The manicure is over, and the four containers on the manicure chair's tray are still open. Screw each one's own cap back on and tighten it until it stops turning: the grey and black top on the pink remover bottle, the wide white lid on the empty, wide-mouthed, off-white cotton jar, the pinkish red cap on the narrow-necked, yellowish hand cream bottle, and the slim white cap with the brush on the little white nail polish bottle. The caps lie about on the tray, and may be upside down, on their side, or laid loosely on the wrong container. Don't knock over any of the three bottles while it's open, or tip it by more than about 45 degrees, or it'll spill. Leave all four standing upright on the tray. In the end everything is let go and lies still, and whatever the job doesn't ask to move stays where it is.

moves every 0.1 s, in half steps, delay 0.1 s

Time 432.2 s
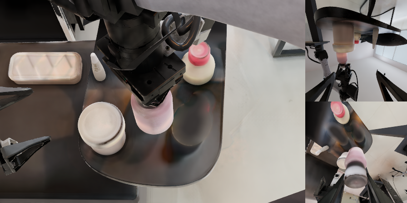C566 R493631312503600497563495423044 L444651313588517544455502589090

R608568503501498503500
R566604498
R529612495498494499500
R518600490495494497500
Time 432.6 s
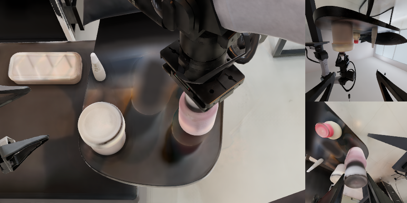C566 R509645314501600499562498422044 L444650313588517545455501589090

R509574494
R510556492
R508524495500500500500
R502504501502500504500
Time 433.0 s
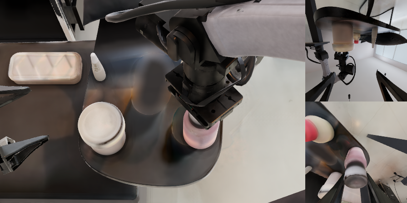C566 R510657313502600497563497423044 L444650313588518544455501589090

R502504501
R502504501
R503504499
R503504499
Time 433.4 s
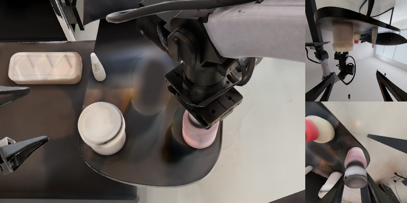C566 R510657313501600498563498423044 L444650312588518544455501589090

R503504499
R503504499
R503504499
R503502499
R503502499
R503504499
R503502499
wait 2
R503502499500500500518
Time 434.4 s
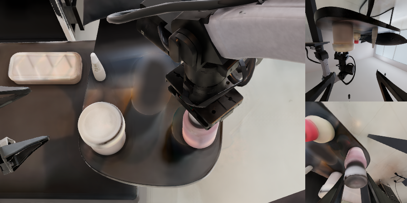C566 R510657313501600498563498423044 L444650312588518544455501589090

R503502499500500500518
R503500499498500499510
hold
hold
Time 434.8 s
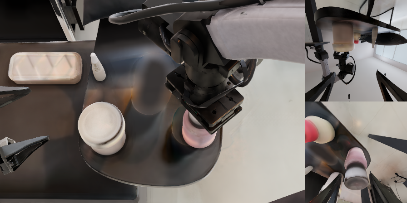C566 R510658313501600499563499423060 L444650312588518544455501589090

hold
R494472506502500504500
R487446513507500507500
R488414511509500508500
R490390508510500511500
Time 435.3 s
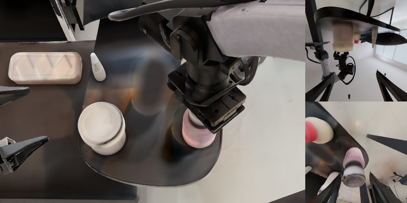C566 R511655313502600497563497423060 L444650312588518544455501589090

R509388489509500508500
R524396475507500507500
R527420470504500505500
R522438476504500505500
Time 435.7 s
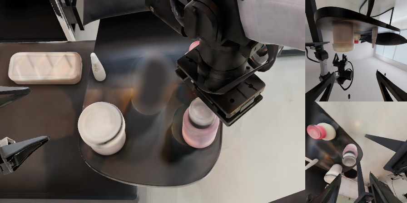C566 R515639309502600498563497423060 L444650312588518544455501589090

R509464489
R499476497
R495482504
R495484504
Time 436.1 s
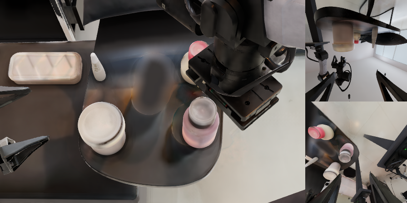C566 R517635306502600498563497423060 L444650312588518544455501589090

R495484504
R493484503
R495486504
R496490502
R498496499
hold
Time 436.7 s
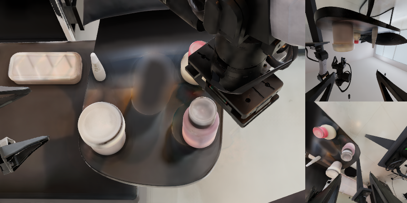C566 R517633307500600499563499423060 L444650312588518544455501589090

hold
hold
hold
hold
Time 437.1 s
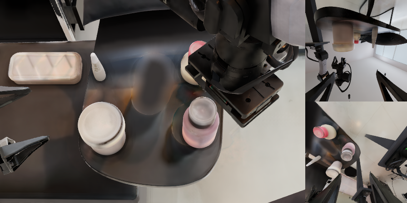C566 R517633307500600499563500423060 L444650312588518544455501589090

hold
hold
hold
hold
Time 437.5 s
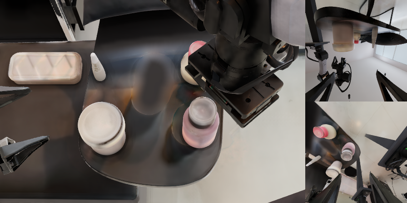C566 R517633307500600499563500423060 L444650312588518544455501589090

hold
hold
hold
hold
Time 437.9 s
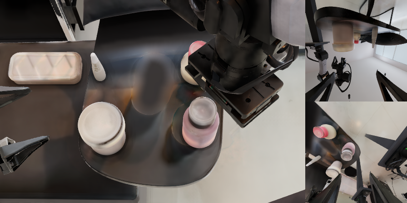C566 R517633307500600499563500423060 L444650312588518544455501589090

done
